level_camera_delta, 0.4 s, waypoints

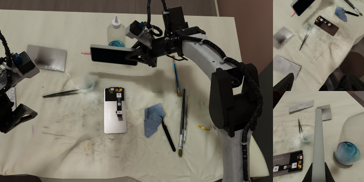R 18 756 488, -87 50 2, 10 15 98, 14. L -228 579 248, 41 86 30, 61 -2 -79, 93. Camera 863, 5 90 43, 100 -6 0

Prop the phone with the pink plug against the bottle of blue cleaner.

R503524498487498504486 L500500500500500500501
